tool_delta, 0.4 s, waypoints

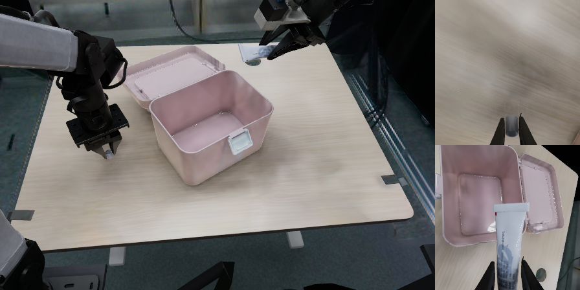R 114 349 510, -62 79 -1, -44 -34 83, 26. L -210 527 386, 0 100 -1, 83 1 56, 14. Camera 566, 3 79 61, 100 -4 0

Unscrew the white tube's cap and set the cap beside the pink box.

R501492526505502502495 L500500500500500500496
